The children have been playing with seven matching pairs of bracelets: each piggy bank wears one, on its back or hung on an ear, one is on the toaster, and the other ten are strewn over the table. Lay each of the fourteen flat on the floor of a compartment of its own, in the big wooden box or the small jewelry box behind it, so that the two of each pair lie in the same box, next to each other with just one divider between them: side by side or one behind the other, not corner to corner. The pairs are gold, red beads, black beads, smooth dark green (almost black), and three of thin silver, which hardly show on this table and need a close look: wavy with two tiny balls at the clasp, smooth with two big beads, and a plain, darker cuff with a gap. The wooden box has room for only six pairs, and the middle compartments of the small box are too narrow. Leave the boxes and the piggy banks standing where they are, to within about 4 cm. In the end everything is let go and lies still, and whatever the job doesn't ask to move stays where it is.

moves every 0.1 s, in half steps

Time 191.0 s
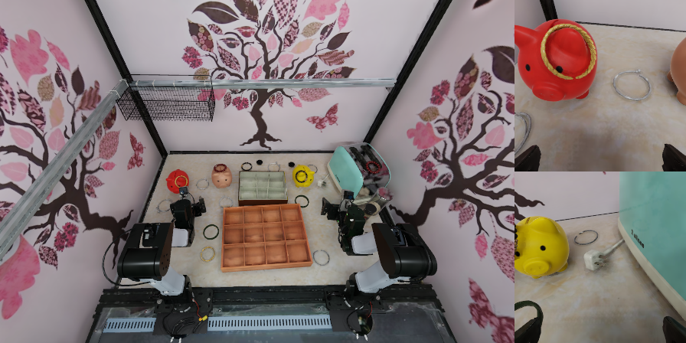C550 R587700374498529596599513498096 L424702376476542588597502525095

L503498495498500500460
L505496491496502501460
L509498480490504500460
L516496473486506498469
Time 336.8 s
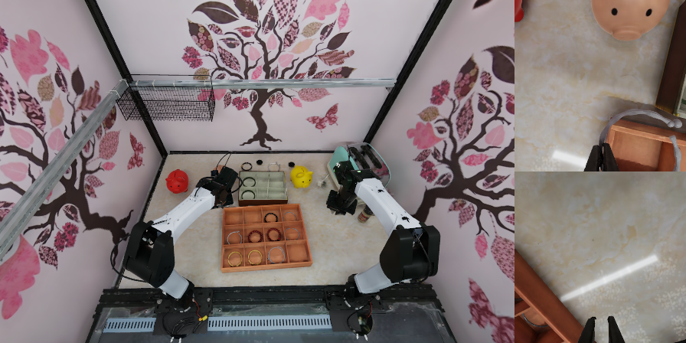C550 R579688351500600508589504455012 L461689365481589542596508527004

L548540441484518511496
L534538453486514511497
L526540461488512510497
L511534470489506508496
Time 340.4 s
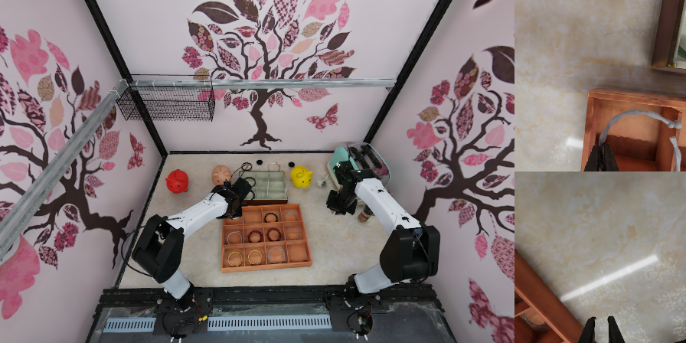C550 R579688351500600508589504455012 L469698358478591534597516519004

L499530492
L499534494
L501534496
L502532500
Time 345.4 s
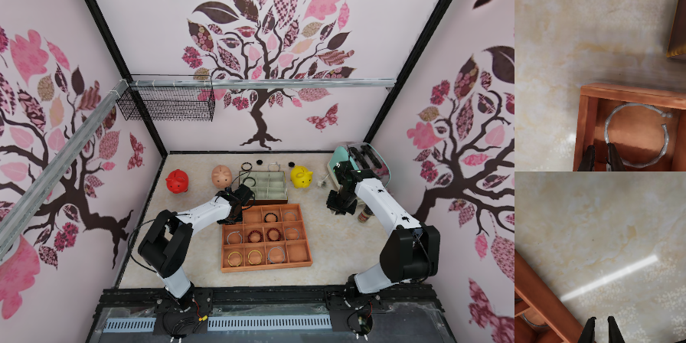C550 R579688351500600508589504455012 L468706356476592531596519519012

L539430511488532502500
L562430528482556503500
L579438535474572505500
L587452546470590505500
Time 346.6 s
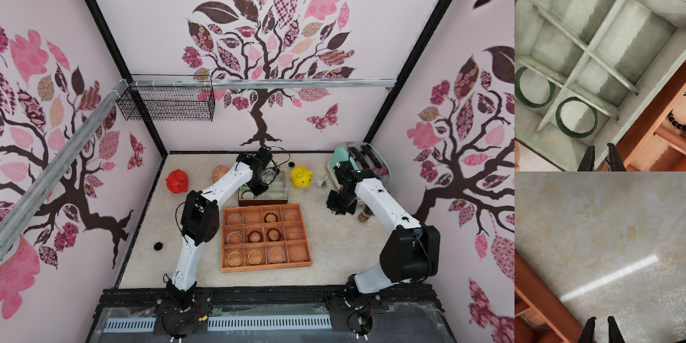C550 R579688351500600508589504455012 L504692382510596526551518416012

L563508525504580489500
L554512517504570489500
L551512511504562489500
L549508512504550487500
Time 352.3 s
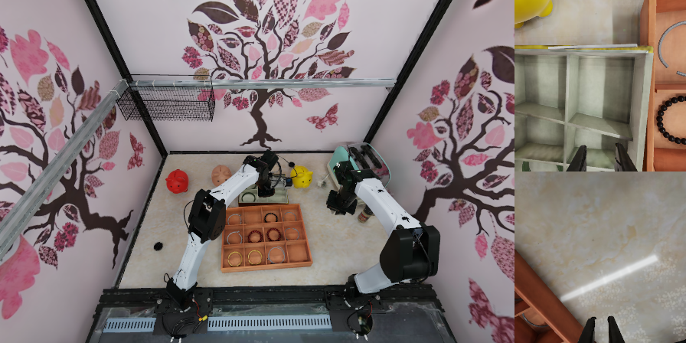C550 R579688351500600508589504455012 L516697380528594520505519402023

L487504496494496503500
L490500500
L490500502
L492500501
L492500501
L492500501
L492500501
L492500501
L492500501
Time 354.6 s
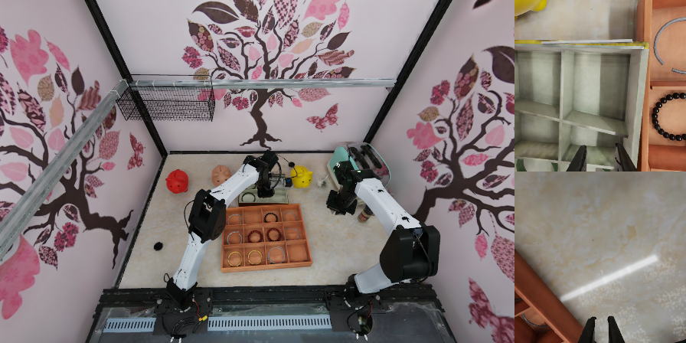C550 R579688351500600508589504455012 L516697379527595518505517402024

L497480527509494494506
L489470553516480487500
L483460578521470480500
L471452611523450471500
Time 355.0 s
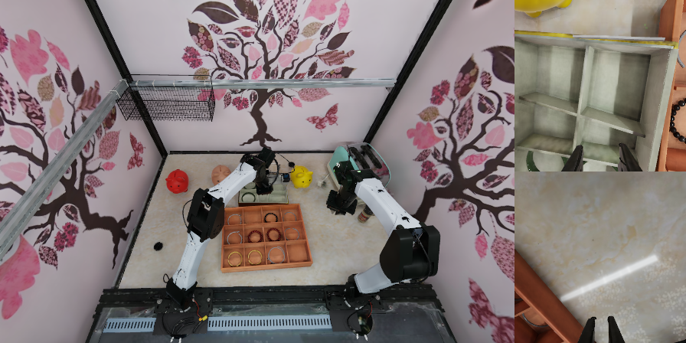C550 R579688351500600508589504455012 L514695386529593524516520403029

L458446629525434467500
L449446647524420461500
L447446658521412458500
L447458660520412454500
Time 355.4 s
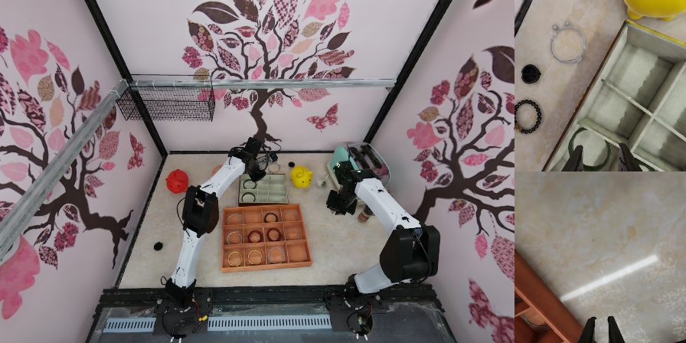C550 R579688351500600508589504455012 L505689406531585543554522419029

L444476656516412452500
L443498638514420453500
L443504628514426455500
L446514609515436461500
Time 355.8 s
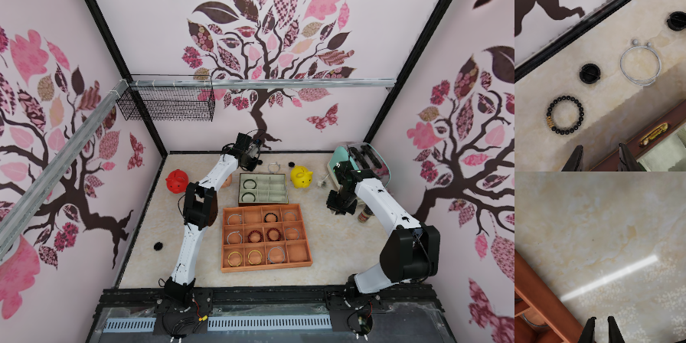C550 R579688351500600508589504455012 L495693425527578557584509447029

L450514598516444465500
L457522581516456473500
L461528566512464478500
L470530550510474486500
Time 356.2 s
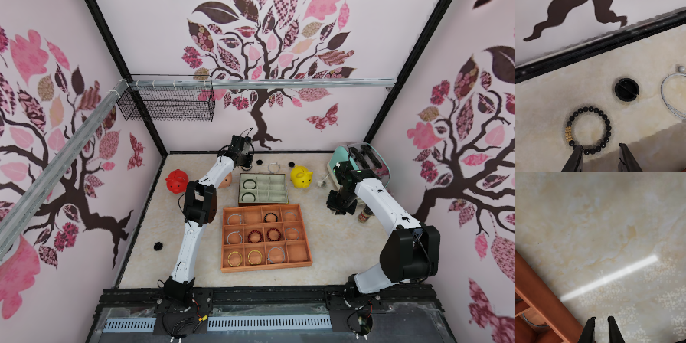C550 R579688351500600508589504455012 L488698435524573563594498466029

L474532537506482491500
L483528527506488497500
L487522521504492499500
L491510518506494501500
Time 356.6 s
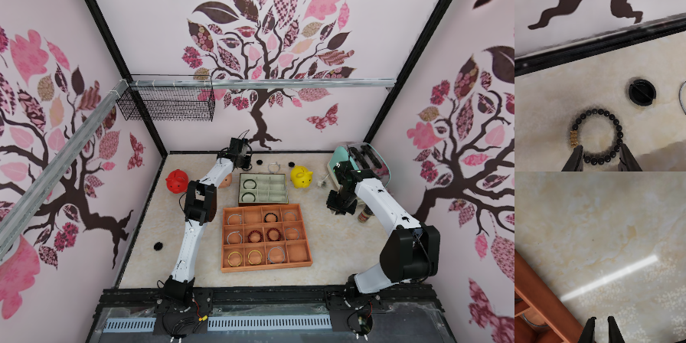C550 R579688351500600508589504455012 L486704437523574563596495471029

L493500517508494501500
L493490517508496501500
L493488517510496500500
L495490517509496503500
L493490517509496503500
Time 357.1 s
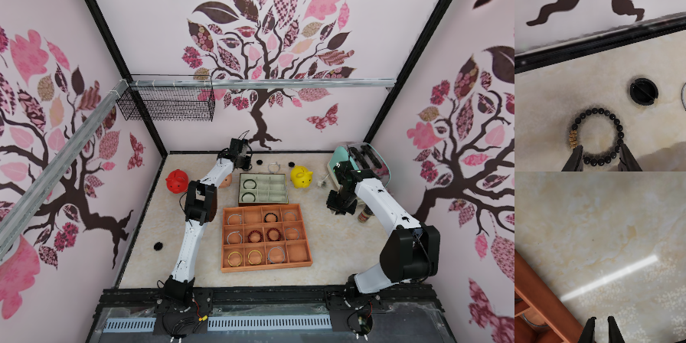C550 R579688351500600508589504455012 L486704437523574563596495471029

L493490516509496503500
L495490515508496501500
L492492514509496503500
L492492514509496503500
L492492514509496503500
L492492514509496503500
L494492513509496503500
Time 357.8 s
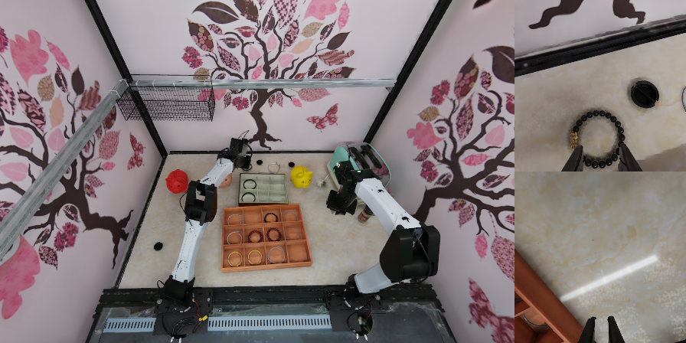C550 R579688351500600508589504455012 L486704438522573564596495472029

L494494511506498501500
L495498507
L497500505
L497500505
L497500505
L497500505
L497500505
L497500505
L497500505
L497500505
L499500504
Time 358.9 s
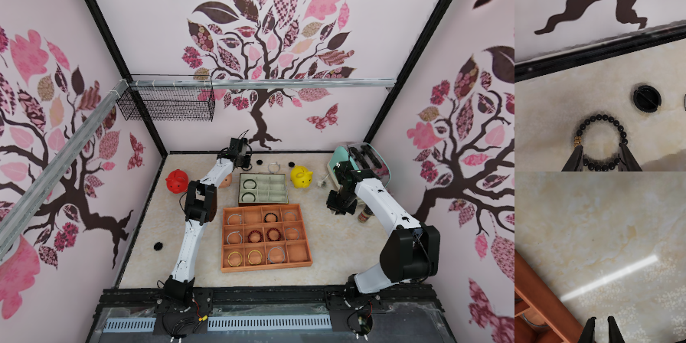C550 R579688351500600508589504455012 L485703439522572566596496472029

hold
hold
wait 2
L500504502
L498506502
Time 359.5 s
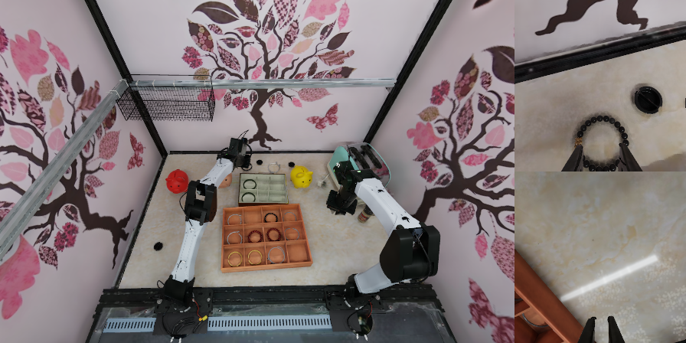C550 R579688351500600508589504455012 L485704439522572566596496473029

L499508504500502502500
L497510505
L495512507500504502500
L494510509
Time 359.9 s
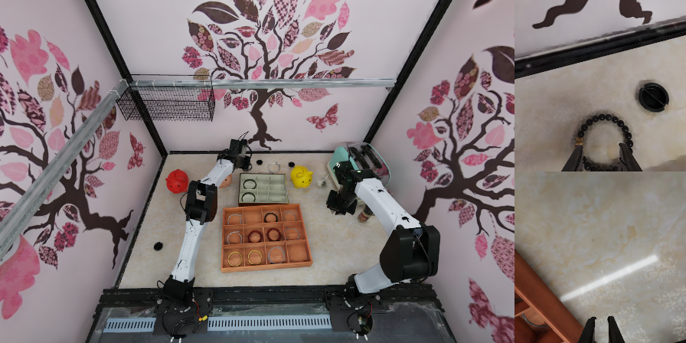C550 R579688351500600508589504455012 L484707439521573565596496473029

L495504509500504502500
L495502509500506502500
L499500508500506502500
L500504502498508502500
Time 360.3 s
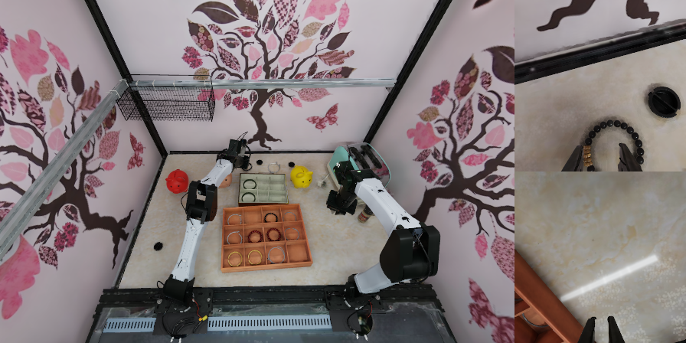C550 R579688351500600508589504455012 L483708442521572566596498472029

L500510500496508503500
L500516498494508503500
L500514498496508503500
L497516496494508503500
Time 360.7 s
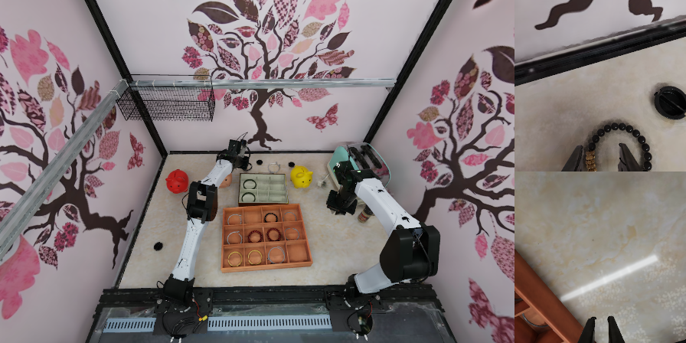C550 R579688351500600508589504455012 L483710443521573565596499471029

L500514498494508503500
L500512498496508501500
L500514498494508501500
L499516496494508501500
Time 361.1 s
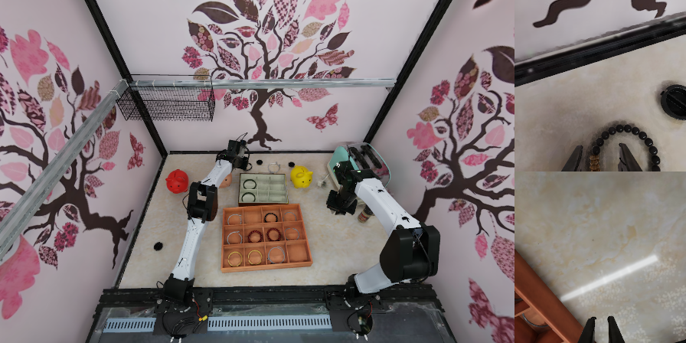C550 R579688351500600508589504455011 L482711444522573565595499469029

L499516496494508501500
L499520494494508501500
L499518496494506501500
L502510500496506501500
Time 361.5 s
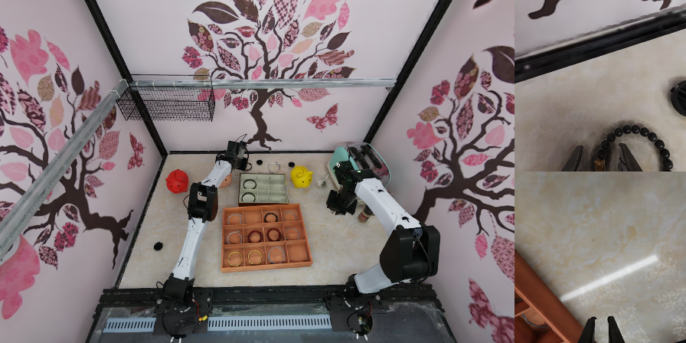C550 R579688351500600508589504455011 L481715444522574564595499468029

L502510500
L502514498
L501512496
L501514492496504501500
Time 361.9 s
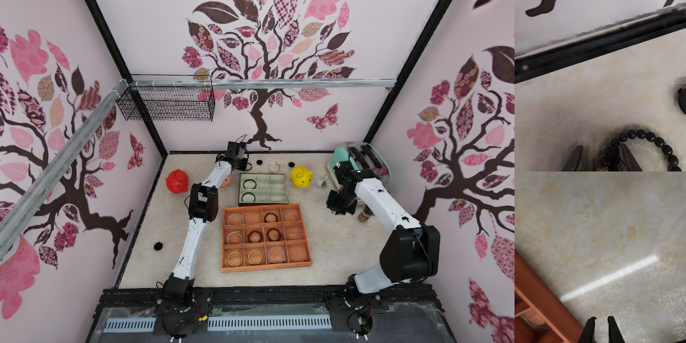C550 R579688351500600508589504455011 L481716445522574564595500468029

L502514489494504501500
L502518487492504501500
L501524484490504502500
L499530482488504502500
L498532480488504502500
L498538478486504502500
L498542476484504503500
L497546474484504503500
L497552472482504503500
L497556470480504503500
L496560468478502504500
L496564466478502504500
L500500500500500500500
hold
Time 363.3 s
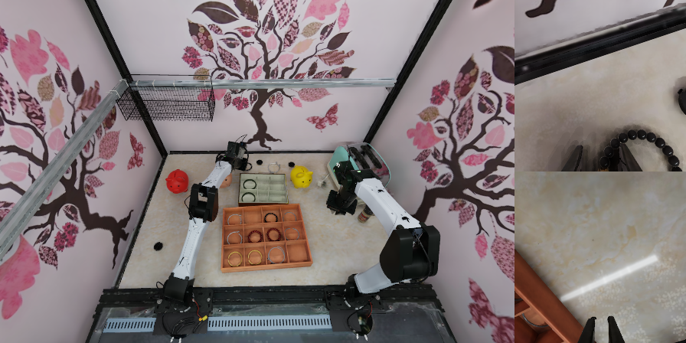C550 R579688351500600508589504455011 L481716445522574564595500467029

hold
hold
R497496507502498500515 L499518492494500501471
R493490516504496499515 L495534485490500502471
R479478544512490498509 L495534485490500502488
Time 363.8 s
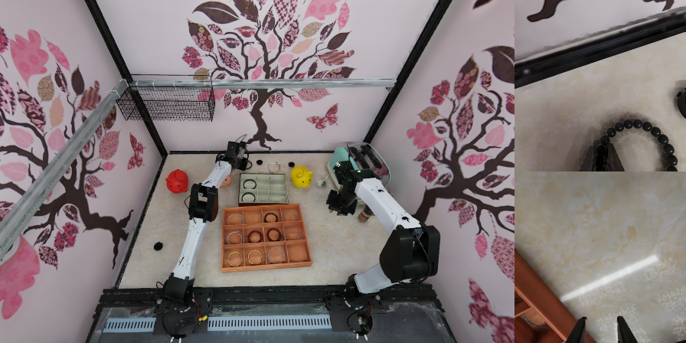C550 R579688352500600509589504455026 L481716446522573565595500467010

R466466571520486497500 L495536481487500504491
R443458605529476493500 L498502490494500501491
R429456628535472490500 L500466500502500500491
R417460651540470487500 L500442502506500499491
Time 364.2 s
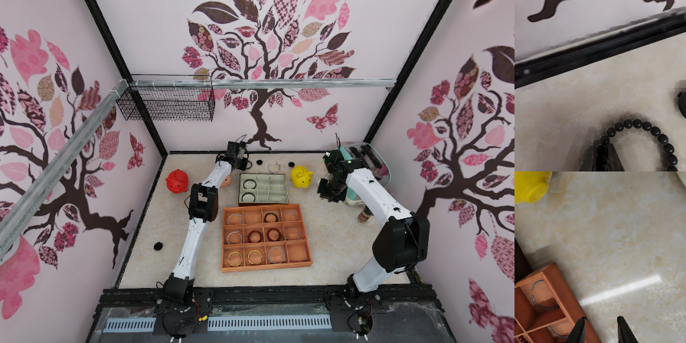C550 R569682367500598521594507467026 L481716446522573565595500467010

R411466662544470486500 L501418506512500498491
R407476665546474486500 L503392508515500495491
R408480667547478488500 L503364508519500495491
R408488669549482487500 L500338502521498494491
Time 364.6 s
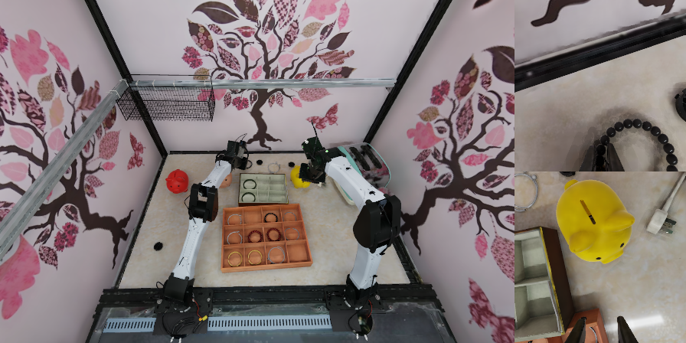C550 R554680391501592540598507482026 L481713446522572565595500468010

R410494668549484489500 L499318496521496494491
R417506661549488489500 L496324464507488495491
R420514654547490490500 L492350432491478494491
R431522640545494492500 L500384386473466495491
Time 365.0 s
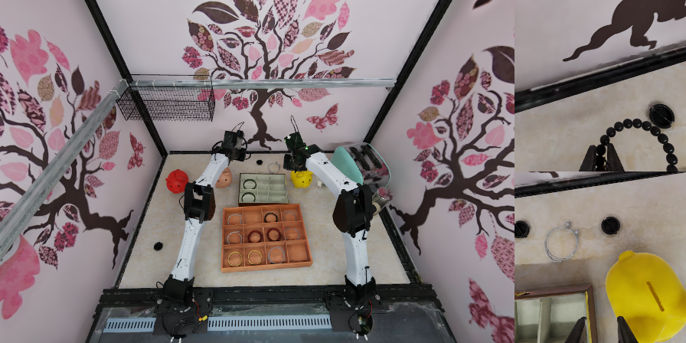C550 R541685413501583556599505490026 L479693443519570569597499474010

R439526628541498493500 L508412352459458497491
R454532610536500496500 L530436324455454500491
R464534598532502496500 L540448310458454503491
R475536578526502497500 L534468301465454508491
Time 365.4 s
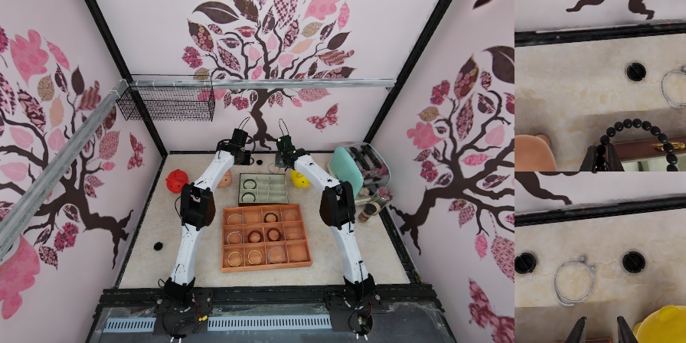C550 R534694427503575566600503492026 L485686420507583556600496493009

R481538566522502498500 L522476305472454511491
R487532551518502499500 L512486317480458516491
R489526543514502498500 L509490330487462517491
R493516532512500498500 L503500343493468517491
